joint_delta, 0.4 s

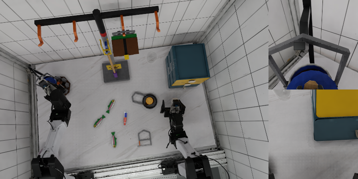R joints 1 90 22 41 8 4, 383 -321 73, 88 -12 -46, -13 -99 1, 94. L joints -5 114 80 12 -39 -12, 564 359 203, 77 56 -30, 58 -82 -4, 16. Camera 283 -74 1164, 19 -3 -98, -14 -99 0

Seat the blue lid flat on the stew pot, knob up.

L514528535500502499486
